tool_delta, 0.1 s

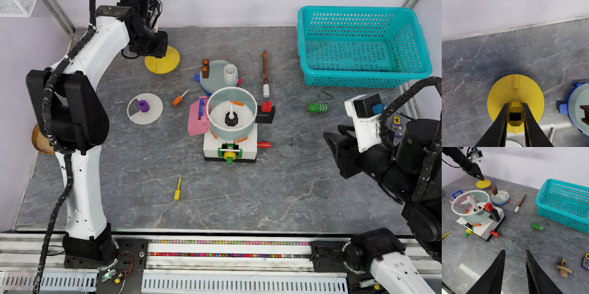R 221 486 228, -35 53 77, 91 0 41, 30. L -210 609 577, 9 87 48, 98 0 -19, 24. Camera 693, -3 92 38, 100 3 0

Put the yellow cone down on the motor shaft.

R500500500500500500501 L481506481500500500476
